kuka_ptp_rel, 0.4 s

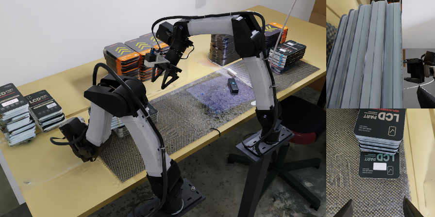R joints 15 115 100 -62 -35 -67, 392 -23 150, 3 61 -79, 100 -6 -1, 60. L joints 23 115 41 38 79 -52, 381 209 84, 53 -84 -12, 3 -12 99, 92. Camera -434 589 816, 63 -48 -61, -61 -79 -1

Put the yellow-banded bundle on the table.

R: GRIP(59.6)
L: PTP_REL {A1 -0.15, A2 0.37, A3 -0.35, A4 2.34, A5 -0.09, A6 -1.43}
L: GRIP(84.9)
